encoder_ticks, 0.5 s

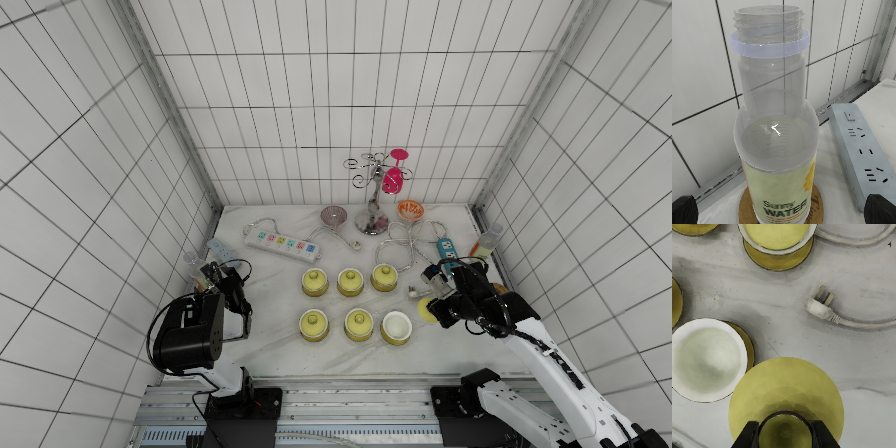R joints 18 53 48 -57 -6 -12, 209 -219 166, 41 24 -88, 52 -85 0, 28. L joints 9 94 16 63 -39 -9, 326 460 115, 64 74 -21, 75 -66 -3, 91. Camera -98 47 896, 64 1 -77, -1 -100 -1
2251,2652,2599,1398,1981,1909,28,2148,3117,2226,2770,1602,1946,91

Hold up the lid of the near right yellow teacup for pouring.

2535,2734,2534,1544,2055,2059,21,1993,2736,2169,2314,1473,1827,92
